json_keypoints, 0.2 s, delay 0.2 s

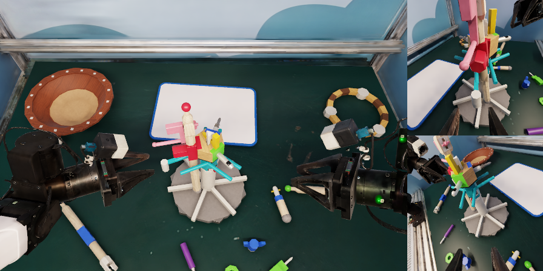R 234 -175 212, 38 82 -43, 79 -53 -30, 31. L 276 119 178, 37 -90 -23, -93 -37 -3, 36. Camera 4 10 703, 54 -1 -84, -1 -100 1
{"right": {"points": [188.2, -272.8, 263.8, 213.9, -161.5, 219.3, 254.0, -188.4, 204.0]}, "left": {"points": [231.8, 227.7, 204.6, 250.1, 109.1, 176.6, 302.1, 129.9, 178.5]}}

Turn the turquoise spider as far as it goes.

{"right": {"points": [188.2, -272.8, 264.0, 213.5, -161.1, 219.6, 254.6, -188.7, 204.0]}, "left": {"points": [232.5, 220.9, 191.9, 248.6, 102.2, 162.6, 301.0, 122.8, 162.2]}}
